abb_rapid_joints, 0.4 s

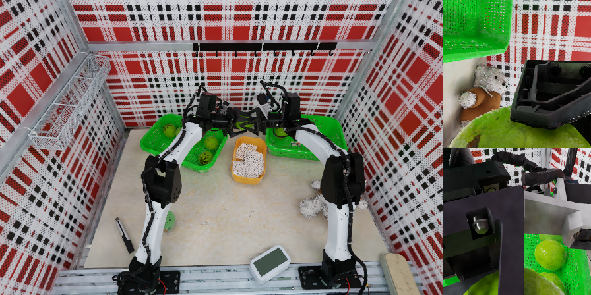R joints 13 122 107 -8 -61 -16, 508 -40 272, 24 95 -18, 96 -26 -8, 60. L joints -22 132 127 -24 56 -64, 499 -49 260, 13 -95 -27, 3 -27 96, 60. Camera -157 71 883, 65 -2 -76, -3 -100 0
T_ROB_R: MoveAbsJ [12.9,122.1,106.5,-7.7,-61.2,-16.2], vmax, fine, tool0;
T_ROB_R: g_MoveTo 59.8;
T_ROB_L: MoveAbsJ [-22.1,132.0,127.0,-23.5,56.5,-64.3], vmax, fine, tool0;
T_ROB_L: g_MoveTo 60.2;

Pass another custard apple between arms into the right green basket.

T_ROB_R: MoveAbsJ [13.3,124.1,108.0,-7.6,-61.2,-16.0], vmax, fine, tool0;
T_ROB_R: g_MoveTo 19.9;
T_ROB_L: MoveAbsJ [-22.0,132.1,127.2,-23.9,55.4,-64.0], vmax, fine, tool0;
T_ROB_L: g_MoveTo 93.2;
